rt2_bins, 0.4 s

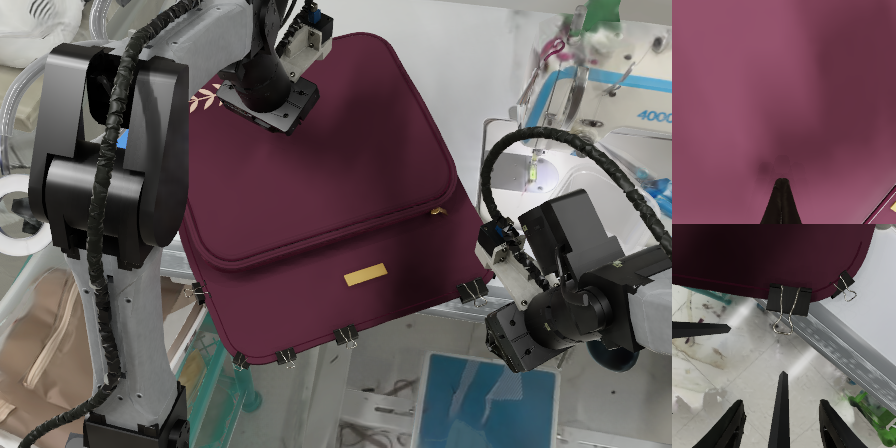R 220 -92 41, 28 26 -93, 64 -77 -2, 53. L 421 201 102, 30 -14 -94, -42 -91 0, 0. Camera -211 28 821, 57 10 -82, 17 -99 0

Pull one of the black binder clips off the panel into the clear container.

0 130 136 123 129 129 125 109 128 128 128 128 128 128 254
